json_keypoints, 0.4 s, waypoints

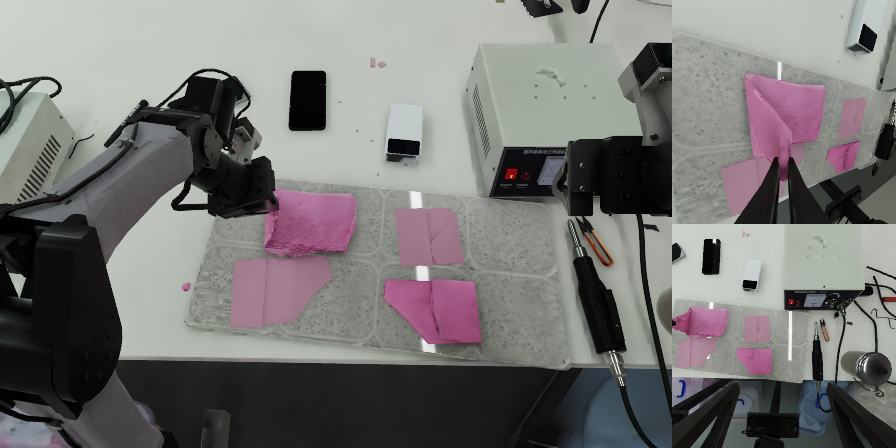R 277 -271 322, 51 1 -86, 2 -100 -1, 92. L 387 115 105, 21 -40 -89, 4 -91 42, 9. Camera 1 3 701, 51 1 -86, 2 -100 0
{"right": {"points": [216.5, -272.7, 425.5, 276.3, -215.1, 322.4, 278.3, -327.1, 321.8]}, "left": {"points": [362.1, 163.7, 212.4, 387.9, 102.5, 111.4, 386.7, 128.3, 99.5]}}

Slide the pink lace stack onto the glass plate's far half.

{"right": {"points": [216.5, -272.7, 425.6, 276.3, -215.1, 322.5, 278.3, -327.0, 321.9]}, "left": {"points": [375.4, 247.8, 192.4, 400.9, 181.8, 95.0, 400.7, 199.2, 85.2]}}
